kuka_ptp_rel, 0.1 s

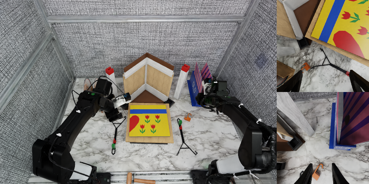R joints -4 83 58 -23 -8 1, 399 -308 160, 67 10 -73, 1 -99 -12, 35. L joints -17 80 70 -55 15 48, 300 170 196, 33 -36 -87, -90 -39 -18, 84. Camera -151 66 873, 65 -1 -76, -2 -100 0

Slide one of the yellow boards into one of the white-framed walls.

R: PTP_REL {A1 -1.01, A2 0.46, A3 0.28, A4 -1.88, A5 -3.71, A6 0.01}
R: GRIP(36.1)
L: PTP_REL {A1 -1.19, A2 2.64, A3 1.94, A4 -2.03, A5 -1.39, A6 1.62}
